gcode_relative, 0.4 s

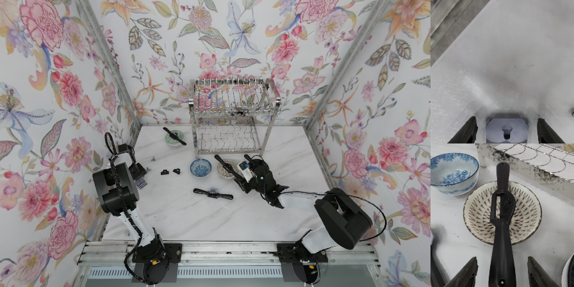R 323 -62 74, 63 55 -55, 67 -74 2, 51. L 336 476 18, 10 12 -99, 74 -67 -1, 62. Camera -113 69 887, 62 -1 -78, 0 -100 1

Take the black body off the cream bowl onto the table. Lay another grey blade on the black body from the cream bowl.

T1 G91 G1 X0.2 Y0.5 Z1.0 A0.0 B0.0 C0.0 S51.8
T2 G91 G1 X-0.3 Y-0.2 Z-0.3 A0.0 B0.0 C0.0 S62.2
